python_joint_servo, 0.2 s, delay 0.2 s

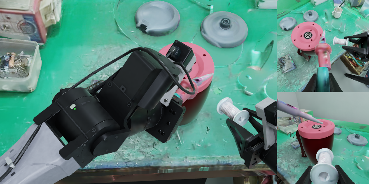R joints 5 77 25 42 -28 -5, 369 -195 172, 83 54 -16, 54 -84 -1, 41. L joints -49 102 110 -52 -7 -8, 335 -42 293, 56 -45 -70, -62 -78 1, 21. Camera -2 3 855, 54 2 -84, 1 -100 -1
right.servo_j([0.085, 1.337, 0.432, 0.729, -0.480, -0.089])
right.gripper.move(0.041)
left.servo_j([-0.855, 1.778, 1.914, -0.902, -0.120, -0.148])
left.gripper.move(0.021)

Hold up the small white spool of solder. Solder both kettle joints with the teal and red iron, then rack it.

right.servo_j([0.085, 1.339, 0.432, 0.729, -0.480, -0.090])
right.gripper.move(0.000)
left.servo_j([-0.768, 1.743, 1.903, -0.935, -0.127, -0.151])
left.gripper.move(0.000)
